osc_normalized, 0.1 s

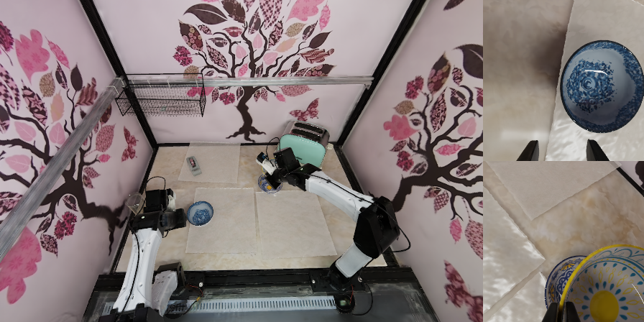R 386 -64 174, 54 38 -75, 71 -68 17, 6. L 211 304 128, 45 -13 -89, 14 -97 21, 38. Camera -126 69 880, 65 -2 -76, -3 -100 1

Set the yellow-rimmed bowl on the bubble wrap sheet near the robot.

[-0.154, -0.062, -0.002, 0.000, 0.000, 0.000, 1.00, 0.000, 0.000, 0.000, 0.000, 0.000, 0.000, 0.20]
